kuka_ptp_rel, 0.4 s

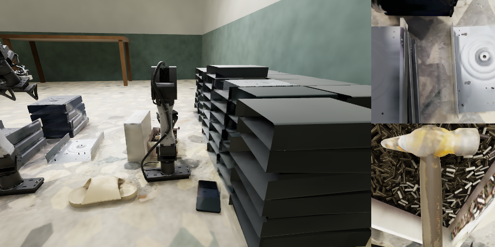R joints -4 80 66 -77 0 -22, 222 -324 145, -1 1 -100, 31 -95 -1, 51. L joints 12 77 99 -85 7 12, 271 347 320, 47 -1 -88, -3 -100 0, 92. Camera -682 -289 514, 92 -14 -36, -15 -99 0

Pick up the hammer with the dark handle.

R: PTP_REL {A1 0.40, A2 -0.17, A3 -2.72, A4 2.28, A5 0.14, A6 -0.30}
R: GRIP(50.4)
